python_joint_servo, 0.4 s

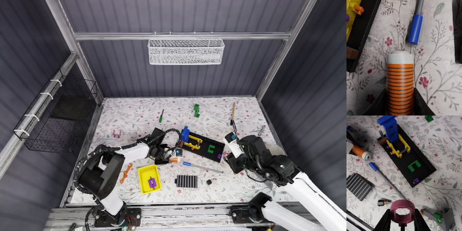R joints 32 45 48 -55 3 2, 192 -188 188, 53 30 -79, 49 -87 0, 34. L joints -31 95 49 -20 21 61, 267 74 28, 13 -49 -86, -98 7 -18, 37. Camera -123 62 872, 63 -1 -78, -2 -100 0
right.servo_j([0.561, 0.780, 0.838, -0.964, 0.045, 0.035])
right.gripper.move(0.034)
left.servo_j([-0.539, 1.661, 0.849, -0.349, 0.374, 1.067])
left.gripper.move(0.037)

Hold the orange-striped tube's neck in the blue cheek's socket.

right.gripper.move(0.000)
left.servo_j([-0.544, 1.577, 1.015, -0.636, 0.394, 0.880])
left.gripper.move(0.000)
